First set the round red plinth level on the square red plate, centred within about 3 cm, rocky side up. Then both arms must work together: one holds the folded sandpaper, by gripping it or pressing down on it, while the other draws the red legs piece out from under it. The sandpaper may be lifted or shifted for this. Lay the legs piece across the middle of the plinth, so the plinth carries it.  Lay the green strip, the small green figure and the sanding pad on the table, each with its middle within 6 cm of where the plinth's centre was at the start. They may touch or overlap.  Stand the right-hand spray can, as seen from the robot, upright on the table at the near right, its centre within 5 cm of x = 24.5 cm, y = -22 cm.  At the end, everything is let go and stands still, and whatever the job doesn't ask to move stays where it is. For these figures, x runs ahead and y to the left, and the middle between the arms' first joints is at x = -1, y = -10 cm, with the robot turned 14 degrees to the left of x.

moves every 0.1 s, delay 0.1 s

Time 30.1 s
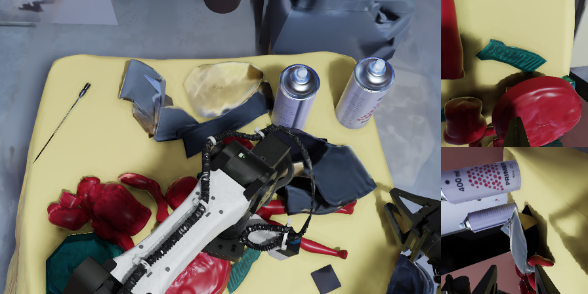C569 R571723315445527579502595468040 L501723293489598485472482406000

R494511498497501502500 L533508534517501488500
R495511497497501501500 L527504534516499489500
R497510498497501501500 L525503532515499489500
R500506499 L524503531514499489500
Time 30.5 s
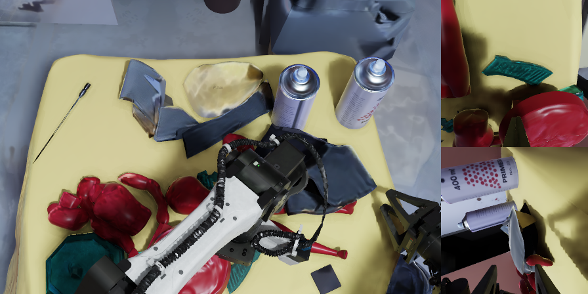C569 R569725314445528578500594467040 L503725294489599487470485406000

R500503500 L524503531514499489500
L523503529514499489500
L522502526512499490500
L519502523510499492500
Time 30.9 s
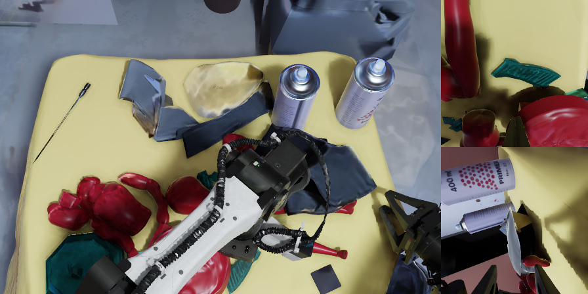C569 R569726314445528579500594466040 L505725297493599492471490405000

L515501519509500493500
L513500516507500494500
L510500512506500495500
L507500508504500497500
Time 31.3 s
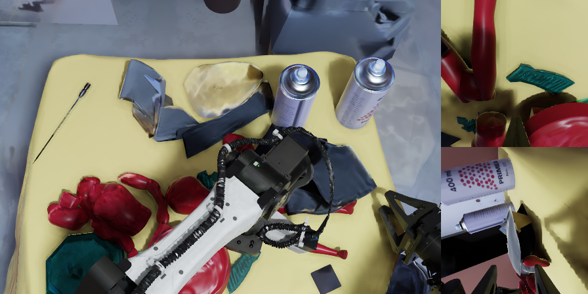C569 R569726314445528579500594466040 L508725300498600498471497404000

L505500505502500498500
L502500502
hold
hold
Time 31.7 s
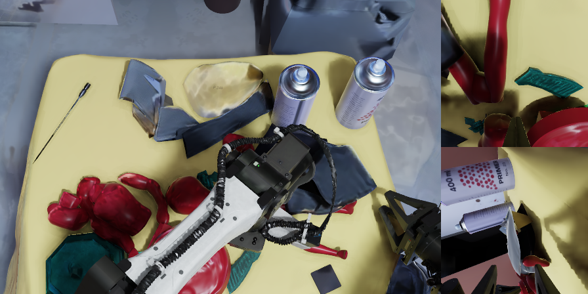C569 R569726314445528579500594466040 L509725301499600499471499404000

hold
L499513499
L499526498
L498536497
L499538498
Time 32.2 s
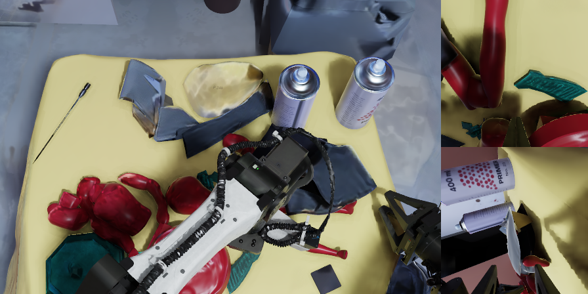C569 R569726314445528579500594466040 L508731300498600498471498404000

L505529500
L510520499
L515510494
L519506487
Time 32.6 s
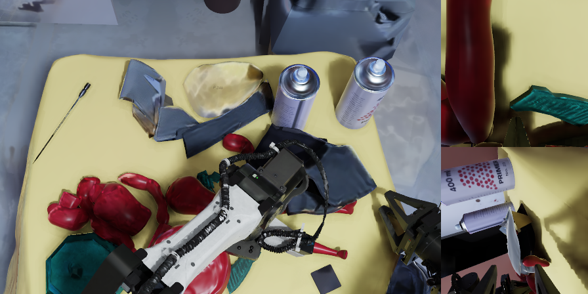C569 R569726314445528579500594466040 L509738300499600499471499404000

L520502483
L523500480
L522485480497501497500
L520471482496502496500
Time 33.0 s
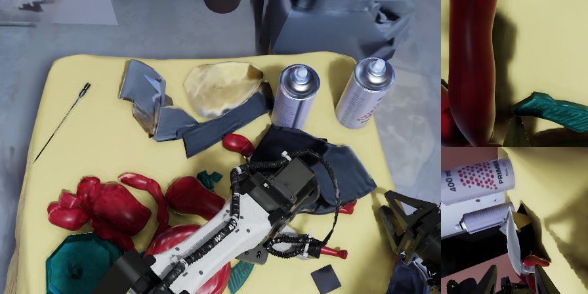C569 R569726314445528579500594466040 L512738298496600503472502404000

L513464483496498496514
L504461487497493497507
L498465485497481498519
L497465485498471498513
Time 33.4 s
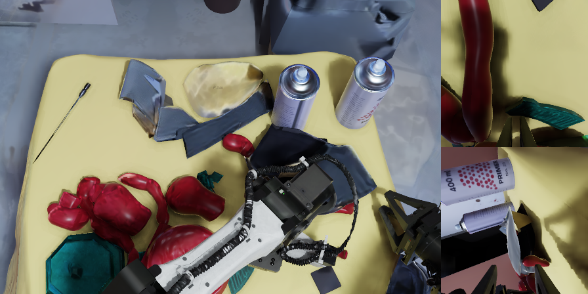C569 R569726314445528579500594466040 L515733295496600500476499403012

L499466485499463497527
L501467483500459497519
L501469482500457496528
L500471480500456497519
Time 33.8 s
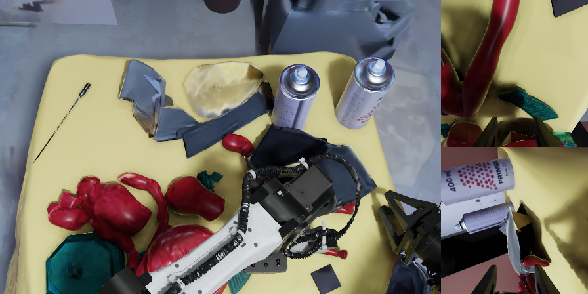C569 R569726314445528579500594466040 L514728292496600500513501401048

L499475483499468497509
L497482485498480498500
L496487488498490499500
L496488489498495499500
